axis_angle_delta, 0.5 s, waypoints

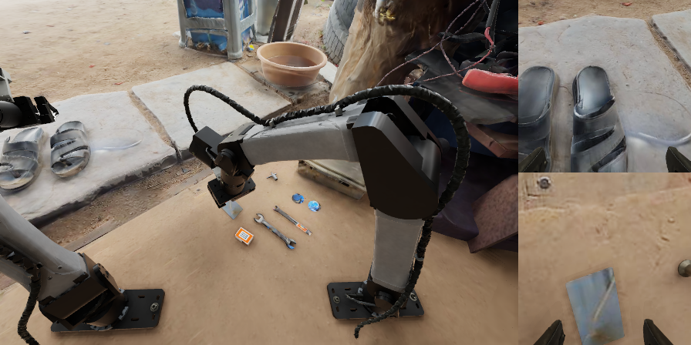R 254 47 39, 25 11 -96, 52 -86 3, 60. L 423 565 173, 78 20 -59, 30 -95 8, 93. Camera -93 8 541, 65 -7 -75, -4 -100 5

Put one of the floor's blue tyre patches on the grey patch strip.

right position: 3.1 -19.6 1.9; rotation: -0.41 0.66 0.63 18.4; gripper: 6.0
left position: 0.0 0.0 0.0
